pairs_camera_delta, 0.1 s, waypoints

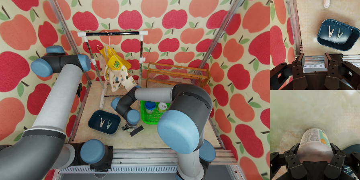R -39 281 850, -12 47 87, -84 42 -34, 62. L -395 34 713, 2 82 57, 100 -2 -1, 44. Camera 893, -2 -65 -76

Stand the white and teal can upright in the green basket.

R: position x=+40 y=-34 z=-61 rotation rx=+0.1 ry=+3.7 rz=+4.4 grip=-40 | L: position x=+0 y=+0 z=+0 rotation rx=+0.1 ry=+0.0 rz=+0.2 grip=+1
